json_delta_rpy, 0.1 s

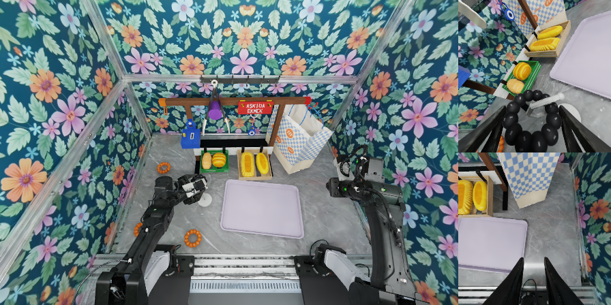R 232 -334 256, 56 1 -83, 0 -100 -1, 33. L 287 201 170, 71 -59 -39, -69 -47 -55, 75. Camera -127 72 901, 63 -1 -78, 0 -100 1

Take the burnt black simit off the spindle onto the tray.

{"right": {"grip": 0.35}, "left": {"position": {"x": -0.2, "y": -0.3, "z": 0.0}, "rotation": {"roll": 0.2, "pitch": -0.3, "yaw": 0.0}, "grip": 0.76}}
